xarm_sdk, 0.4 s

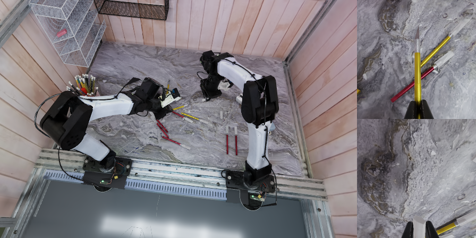R 361 -101 65, -2 6 -100, -89 -46 -1, 11. L 267 68 76, 33 -59 -74, -88 -47 -2, 6. Camera -192 -1 850, 47 3 -88, 11 -99 2
right.set_servo_cartesian([361.0, -100.6, 65.1, -179.6, 3.8, -62.8])
right.set_gripper_position(99)
left.set_servo_cartesian([267.2, 68.4, 76.2, -178.6, -42.6, -62.6])
left.set_gripper_position(59)

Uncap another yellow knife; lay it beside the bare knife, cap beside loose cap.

right.set_servo_cartesian([363.5, -110.5, 68.1, -180.1, 2.7, -62.4])
right.set_gripper_position(0)
left.set_servo_cartesian([258.4, 75.0, 71.0, -180.0, -41.8, -62.3])
left.set_gripper_position(0)
